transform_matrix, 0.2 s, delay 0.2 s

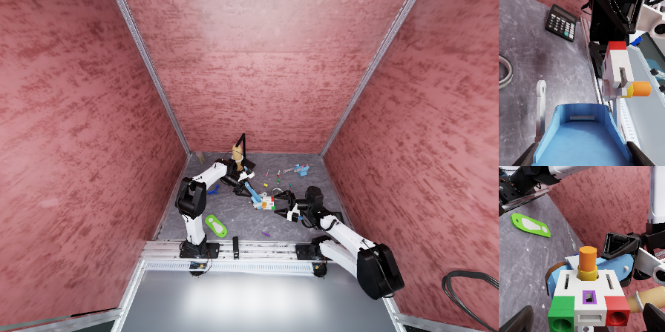R 180 -91 202, 5 99 -12, 52 7 85, 87. L 255 42 191, -38 -84 -39, -84 13 53, 68. Camera -130 52 873, 64 0 -77, 1 -100 1
right matrix: -0.853 0.520 0.049 0.180 0.103 0.075 0.992 -0.091 0.512 0.851 -0.118 0.202; gripper: 0.087
left matrix: 0.393 -0.839 -0.376 0.255 -0.529 0.128 -0.839 0.042 0.752 0.529 -0.394 0.191; gripper: 0.068

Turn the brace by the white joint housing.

right matrix: -0.846 0.529 0.068 0.186 0.120 0.066 0.991 -0.075 0.520 0.846 -0.119 0.199
left matrix: 0.394 -0.839 -0.376 0.256 -0.529 0.128 -0.839 0.042 0.752 0.529 -0.393 0.191; gripper: 0.027
